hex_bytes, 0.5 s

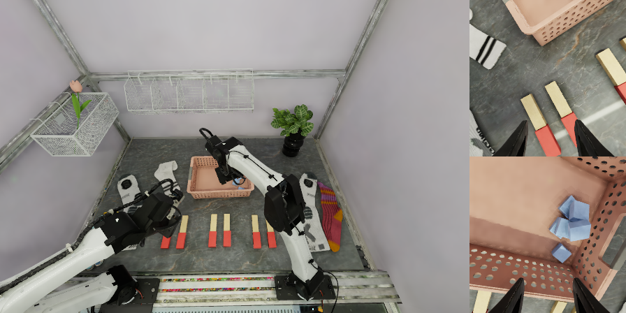R -19 675 431, 6 98 19, 93 -13 35, 52. L -231 670 258, 15 86 49, 87 12 -48, 50. Camera 790, 0 77 64, 100 0 0

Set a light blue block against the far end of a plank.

8F19C492B8277A66A87328596C475A85776B5B4797
